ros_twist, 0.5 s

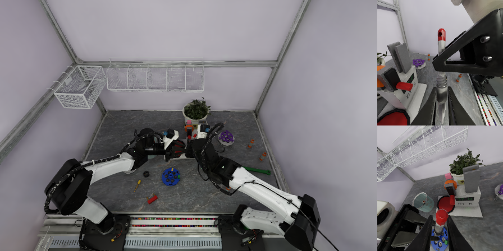R 289 -78 275, 86 34 -38, 17 -90 -41, 27. L 277 -45 230, 12 -98 -17, -98 -14 13, 18. Camera -132 -64 886, 64 0 -77, 0 -100 0

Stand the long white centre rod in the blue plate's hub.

right_twist: {linear: {x: 0.002, y: -0.001, z: -0.001}, angular: {x: 0.00, y: 0.00, z: -0.01}}
right_gripper: {position: 0.000}
left_twist: {linear: {x: 0.001, y: 0.000, z: 0.000}, angular: {x: 0.00, y: 0.00, z: 0.01}}
left_gripper: {position: 0.000}
